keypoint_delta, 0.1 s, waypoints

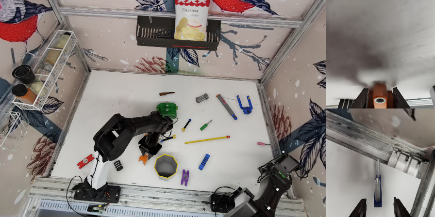R 510 880 177, 48 86 16, 33 -1 -94, 34. L -71 917 288, -25 90 -36, 83 0 -56, 31. Camera 935, 1 85 53, 100 -1 0

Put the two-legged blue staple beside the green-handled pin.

R504505503505497498502498507 L500500500504500498497500504
